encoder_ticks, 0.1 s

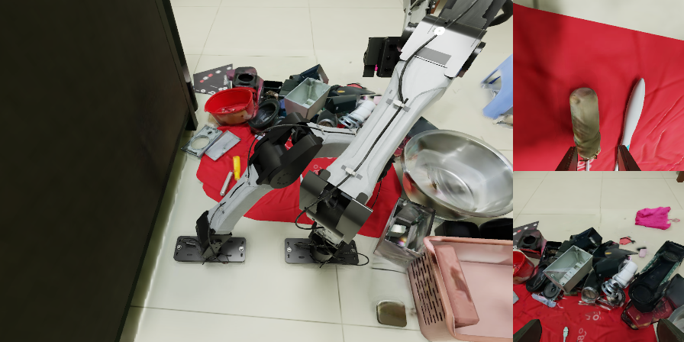R joints -40 69 105 -71 -35 -22, 262 -253 434, 88 0 -48, 0 -100 -1, 92. L joints -68 130 104 -81 -11 105, 170 -173 42, 8 33 -94, -11 94 33, 33. Camera -251 0 730, 59 4 -81, 3 -100 -2
1589,2836,3238,1238,1655,1799,92,1277,3523,3232,1127,1918,3246,33

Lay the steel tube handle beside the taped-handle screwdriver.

1589,2836,3238,1238,1655,1799,92,1278,3488,3298,1067,1919,3182,33
